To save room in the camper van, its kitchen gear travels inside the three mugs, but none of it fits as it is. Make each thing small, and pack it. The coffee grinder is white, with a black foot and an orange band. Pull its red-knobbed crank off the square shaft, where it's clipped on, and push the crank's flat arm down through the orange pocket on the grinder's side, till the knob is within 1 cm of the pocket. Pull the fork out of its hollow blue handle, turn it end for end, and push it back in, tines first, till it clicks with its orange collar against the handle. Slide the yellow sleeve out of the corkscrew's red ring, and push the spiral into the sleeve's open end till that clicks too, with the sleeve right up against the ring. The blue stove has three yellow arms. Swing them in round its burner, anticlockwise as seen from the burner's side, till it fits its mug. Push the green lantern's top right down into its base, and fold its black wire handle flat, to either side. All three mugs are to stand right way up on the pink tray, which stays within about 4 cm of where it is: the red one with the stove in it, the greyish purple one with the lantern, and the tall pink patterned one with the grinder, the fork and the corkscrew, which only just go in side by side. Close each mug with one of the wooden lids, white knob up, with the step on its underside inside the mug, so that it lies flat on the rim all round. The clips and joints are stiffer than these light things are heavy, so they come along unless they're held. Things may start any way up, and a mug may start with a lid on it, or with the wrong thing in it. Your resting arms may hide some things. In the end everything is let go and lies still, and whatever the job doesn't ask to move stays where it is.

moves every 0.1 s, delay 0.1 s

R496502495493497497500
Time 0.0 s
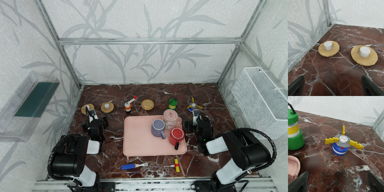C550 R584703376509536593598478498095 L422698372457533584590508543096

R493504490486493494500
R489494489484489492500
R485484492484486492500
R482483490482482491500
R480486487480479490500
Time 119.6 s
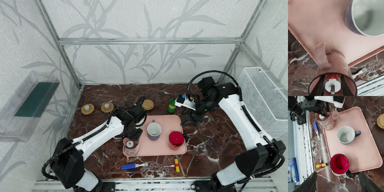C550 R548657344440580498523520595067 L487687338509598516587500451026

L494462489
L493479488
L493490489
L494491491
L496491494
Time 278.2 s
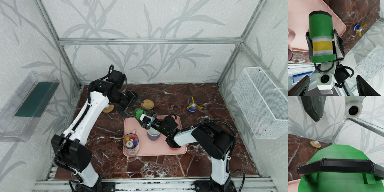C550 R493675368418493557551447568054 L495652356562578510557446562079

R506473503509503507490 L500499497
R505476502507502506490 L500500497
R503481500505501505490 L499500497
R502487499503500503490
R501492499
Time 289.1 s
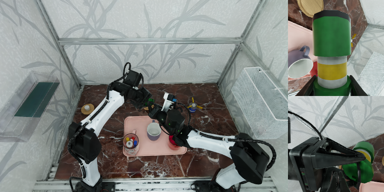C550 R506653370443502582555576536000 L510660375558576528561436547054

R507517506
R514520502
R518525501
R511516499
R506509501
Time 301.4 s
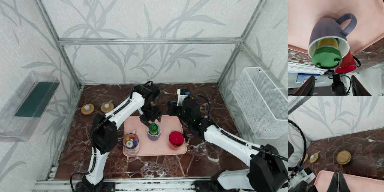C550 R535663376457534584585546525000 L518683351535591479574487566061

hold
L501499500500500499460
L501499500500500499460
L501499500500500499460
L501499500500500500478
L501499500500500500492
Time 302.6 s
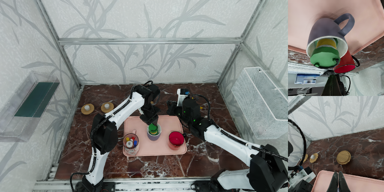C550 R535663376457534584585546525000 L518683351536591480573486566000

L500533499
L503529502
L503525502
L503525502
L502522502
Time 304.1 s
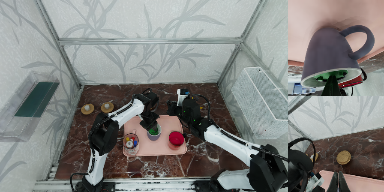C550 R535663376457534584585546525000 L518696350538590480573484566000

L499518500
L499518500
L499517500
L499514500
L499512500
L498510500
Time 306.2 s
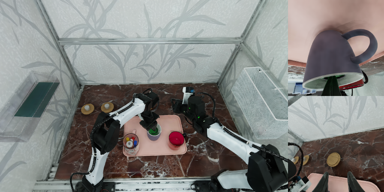C550 R548667382465539585590539518029 L518695351534592479574488567000

R571543518481504472500 L470429516531523492500
R570542520480504473500 L446442512534524495500
R569543521478504475500 L432446513535522496500
R559547525477504478500 L435454513530518498500
R550550529477504481500 L445462513526516500500
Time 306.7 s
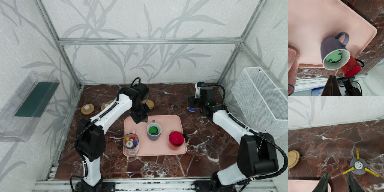C550 R578679396490562578599514501029 L502679356536593499583468545000

R531550526482502486500 L469472508518513500500
R517549522486500490500 L485479501512511499500
R507534507490499494500 L496480497508508498500
R504518501494499495500 L499480496507506498500
R503506496496499496500 L500479495506504497500
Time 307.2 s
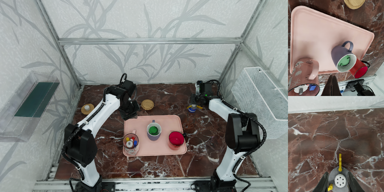C550 R588695407501575566600503496029 L491676360535593509588464532000

R503502496498499497500 L500479495506504497500
R503503496497500497500 L500481496505503497500
R502504495497500497500 L500487497503502498500
R502504495497500498500 L501494498
R502503496
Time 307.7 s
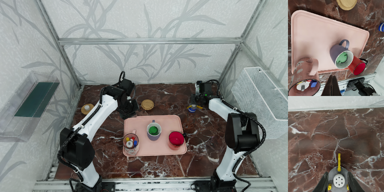C550 R589695407502575566600501496029 L491671359537592513588461527000

R501502498
L502499501
L502499501
hold
hold
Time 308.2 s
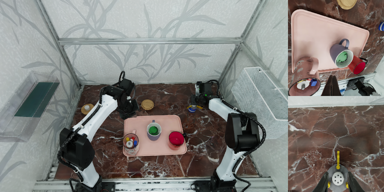C550 R589696406503577564600500496029 L491671359537592513588461527000

hold
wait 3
R500507509501500500500
R500512516502499500500
R500514516
R500516515
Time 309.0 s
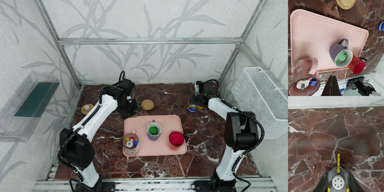C550 R589697408503576565600499497029 L491670359537592512588461527000

R500513513
R500509515
R500508513
R500507511
R500507510
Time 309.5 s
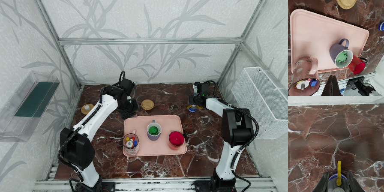C550 R589703411503577564600499497029 L491671359537592512588461527000

R500507510501500500500
R500508510
R500508509
R500507506
R500505504
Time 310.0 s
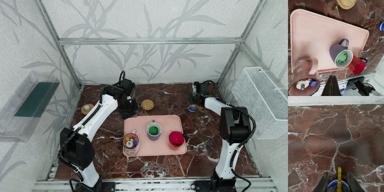C550 R589705414503577564600499497029 L491671359537592512588461527000

R500502504
R500501504
R500501504
R500502503
R500503503
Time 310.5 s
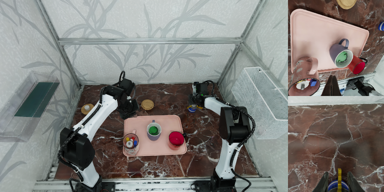C550 R589705414503576564600499497029 L491671359537592512588461527000

R500502502
hold
hold
hold
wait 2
R500500499500500501471 L500500500500500500540
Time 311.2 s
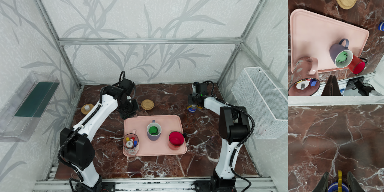C550 R589706415503576565600499497029 L491671359537592512588461527000

R500500499500500501471 L500500500500500500540
R500500499500500500488 L500500500500500500540
L500500500500500500537
L500500500500500500530
L500500500500500500512
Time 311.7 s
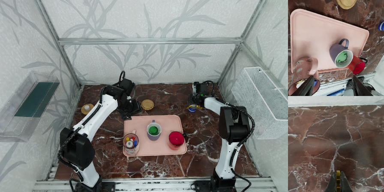C550 R589706415503576565600499497005 L491671359537592512588461527070

hold
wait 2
R500489494497500500496 L507492501512505493500
R500478490494500500496 L515483502524511486500
R492463480489505513496 L515477493534517481500
R484447473486511525496 L516465487543521478500
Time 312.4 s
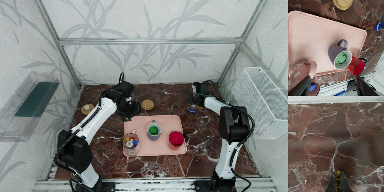C550 R589706414503577563600499497005 L492672359540590516587457524076

R471433462484520535496 L515460484549524477500
R461426451482526541496 L515461483553525478500
R452437436477529540496 L513463483555525480500
R445450426472530539496 L512464482557525481500
R438463420468530535496 L511463482558523483500
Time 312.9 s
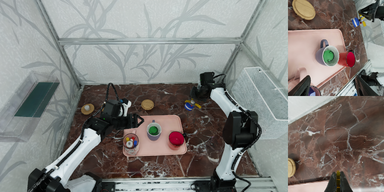C550 R579685402484586548590533470005 L494667347569559542572437472076

R437468419465531532496 L509461483559521484500
R441469420465532527496 L508461484558518486500
R444467421466532523496 L507461484557516487500
R446466423468530518496 L506463484554514488500
R447465425469527514496 L505464483552512489500
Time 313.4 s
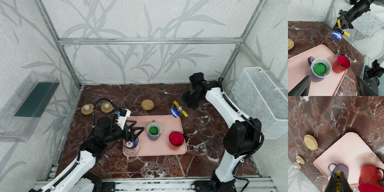C550 R555676375467592521561538431005 L496664340586521547551456426076

R450466431473523510496 L504465483550510490500
R454468435476520508496 L504468484547508491500
R462470441480517506496 L504474485543507492500
R468470447483514505496 L505477486540506493500
R482475463488511503496 L507484490534505494500
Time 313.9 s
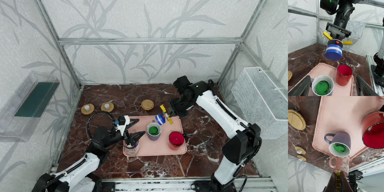C550 R534667354461592504542521412004 L499660338591494540540489409076

R493481476492508502496 L510490493530503496500
R502486485495506502496 L519487495523503496500
R504488488496504502496 L526483497518503497500
R504488489497503502496 L519478498514501496500
R503488488498502502496 L508479501512498496500
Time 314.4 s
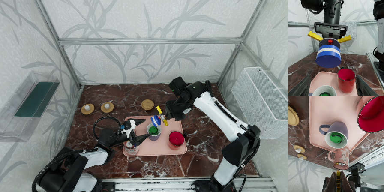C550 R529665349460592500536516408004 L507661338594486530531507405076

R503488490 L498486501508496497500
R501491494 L497491501506497498500
R500496497 L498492500505497498500
L498492500505497498500
R499502501 L498493499505498498500
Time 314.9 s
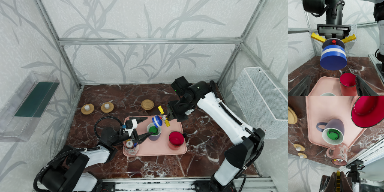C550 R530661346458591500534515407004 L508658338594482531533511406076

R499502502 L498494499503499499500
R499502502 L499496498
R499502502 L499498499
R500502501
R500502501 L500502499
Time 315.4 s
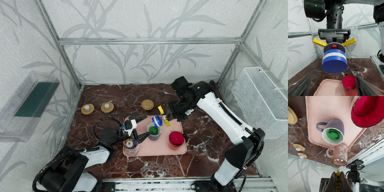C550 R530661346458591500534515407004 L508656338593480531534514407076

R500502501 L500503500
R499502501 L500503500
R499502501 L500503500
R500502501 L500503500
R500502502 L500502500
R500502501 L500502500
R499502501
R499502501
hold
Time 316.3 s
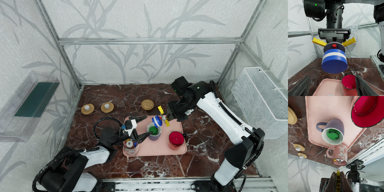C550 R530661346459591499534515407004 L508656338593480531534514407076

hold
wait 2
L507498501500498501500
L513496503500497502500
L512495504500497502500
L512492508501497501500
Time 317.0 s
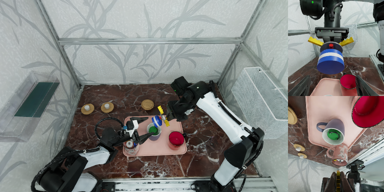C550 R530662346458591499534515407004 L510657337593482531534513407076

L511491510502497500500
L513491509502498499500
L513492508
L511495509
L510495508
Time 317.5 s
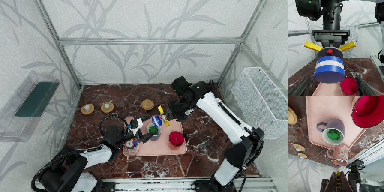C550 R530662346458591499534515407005 L514655338593483531534514407076

L510495508
L511495508
L510495508
L507495507
L504496507
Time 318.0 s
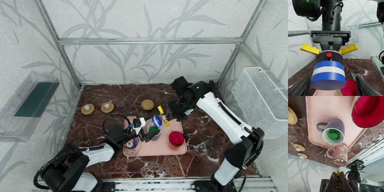C550 R530662346458591499534515407005 L517655339593483532534514407076

L503497506
L503497505
L503497505
L503497504
L502497502
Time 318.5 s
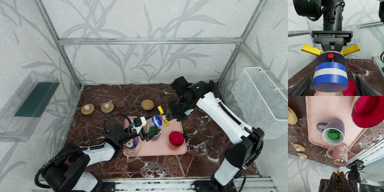C550 R530662346458591499534515407005 L517655340593483533535514407076

L501498501
hold
hold
L500500500500501500460
L500500500500501500460
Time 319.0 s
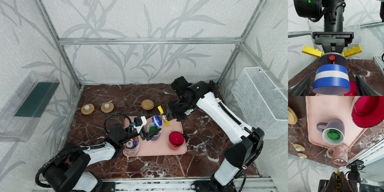C550 R530662346458591499534515407005 L518654341593482533536514408076

L500499500500501500460
L500499499500501500460
L500499499500501500460
L500500499500501500460
hold
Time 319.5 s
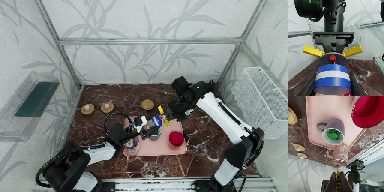C550 R530662346459591499534515407005 L518654341592482533536514408054

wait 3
R501500500500500500540
R501500500500500500540
R501500500500500500540
R501500498499500499533 L499496500
R501500498499500499527 L499495501
R501500498499500499511 L499495501
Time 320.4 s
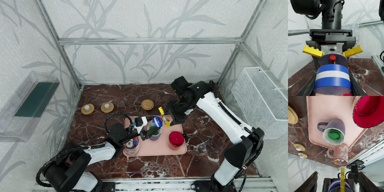C550 R530662346458591500534516407064 L518655341593484532534514407054

L498495501
L499495501
L499495500
R496495498499496507500 L499495500
R491490496498493515500 L499496500
R489487495497491520500 L499496501
R490486494497490521500 L499497500
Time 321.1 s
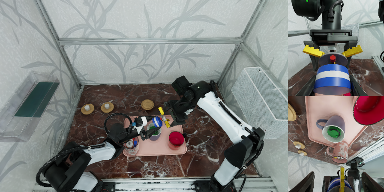C550 R529661346453588497535515407075 L518655340593483532534514407054

R489483494499489522500 L499498501
R489481493500489523500
R490481493500489523500
R490479492501489524500
R490478492501489524500
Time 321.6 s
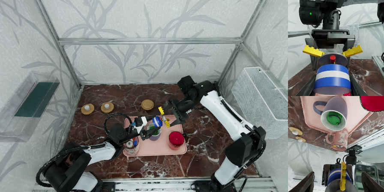C550 R528658345435575487538517409075 L518654341593482532534515407054

R490478492501489525500
R490478492501489525500
R491479492500490525500
R491481493500490524500
R492483494500490524500
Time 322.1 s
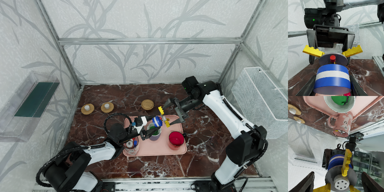C550 R526652344420557479541526412075 L518654341593482532535515407054

R493489496505490519500
R495496498508489515500
R496497497513489512500
R497497497517489511500
R498496497520488511500
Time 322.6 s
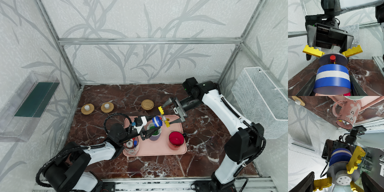C550 R525650344414545475545540420075 L518654341593482532535515407054

R498496496521487511500
R498495496523487512500 L501502500
R498495495523487512500 L501503501
R498496494523486512500 L501504501
R498496494524486512500 L501505501
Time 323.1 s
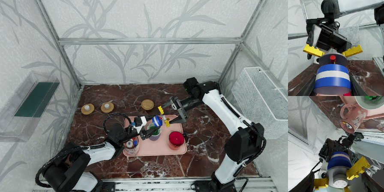C550 R525650344414545475549559436075 L518653340593481532535516408054

R498496493525486512500 L501505501
R498497492524486512500 L500505502
R499497491524486512500 L500504502
R499496490525485512500 L499502503
R499496491526485511500 L499500503
